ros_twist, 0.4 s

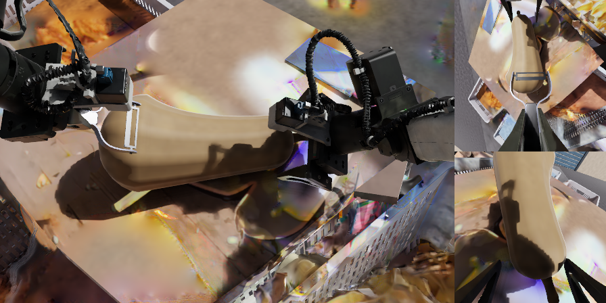R 504 -24 42, 30 81 -51, 95 -20 25, 93. L 442 220 244, 30 -28 -91, -93 15 -35, 17. Camera 17 2 702, 60 8 -80, -6 -99 -15

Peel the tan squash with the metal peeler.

right_twist: {linear: {x: 0.010, y: 0.024, z: -0.017}, angular: {x: -0.21, y: -0.57, z: -0.01}}
right_gripper: {position: 0.094}
left_twist: {linear: {x: 0.001, y: 0.000, z: 0.001}, angular: {x: 0.00, y: 0.01, z: 0.00}}
left_gripper: {position: 0.000}
